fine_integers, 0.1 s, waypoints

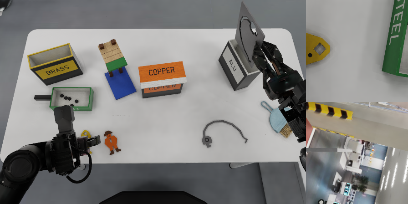R 546 -302 296, 95 31 0, 30 -92 24, 4. L 318 251 18, 34 6 -94, 20 -98 0, 61. Camera 145 8 848, 37 -1 -93, 0 -100 1
54580,-30238,29572,-21023,-6045,-21854,411,31758,25110,1796,-30482,-3009,-5406,6092

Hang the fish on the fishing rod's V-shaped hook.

54629,-30320,29592,-21007,-6021,-21848,0,31820,25115,1141,-30462,-2943,-5350,6163
